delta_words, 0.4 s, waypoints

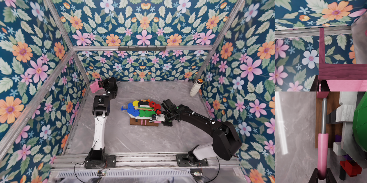R 189 804 365, -24 96 15, 6 -14 99, 12. L -355 754 742, -85 5 52, -1 99 -10, 4. Camera 883, 0 77 64, 100 0 0

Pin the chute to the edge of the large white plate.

R right 0 close 7 L right 50 up 91 near 71 tipnear 4 cw 9 tipleft 5 close 4
